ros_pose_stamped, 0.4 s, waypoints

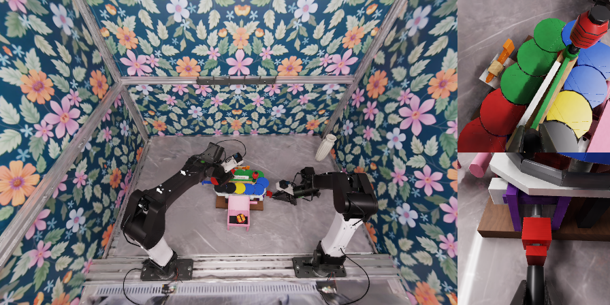R 303 -180 24, 6 84 -54, 100 -8 0, 15. L 342 44 158, 29 -56 -78, -89 -45 -2, 14. Camera -119 62 883, 64 -1 -77, -1 -100 0
right_pose: {position: {x: 0.3027, y: -0.1804, z: 0.0242}, orientation: {x: -0.643, y: -0.595, z: -0.353, w: 0.327}}
right_gripper: {position: 0.0155}
left_pose: {position: {x: 0.3419, y: 0.0445, z: 0.1578}, orientation: {x: 0.801, y: -0.498, z: 0.287, w: 0.169}}
left_gripper: {position: 0.0138}

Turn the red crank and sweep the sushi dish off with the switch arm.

right_gripper: {position: 0.0086}
left_pose: {position: {x: 0.3447, y: 0.0444, z: 0.1576}, orientation: {x: 0.799, y: -0.500, z: 0.287, w: 0.170}}
left_gripper: {position: 0.0073}
